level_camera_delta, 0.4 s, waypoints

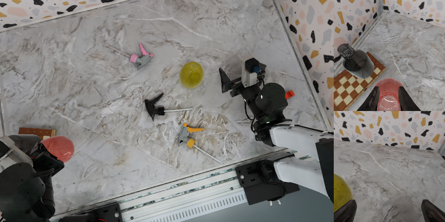R 221 668 272, -34 27 90, 93 -6 37, 92. L -338 553 1, -47 60 65, 79 -5 61, 27. Camera 764, 0 98 18, 100 0 0

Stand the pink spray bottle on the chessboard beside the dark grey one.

R500500500 L456513454494481501492
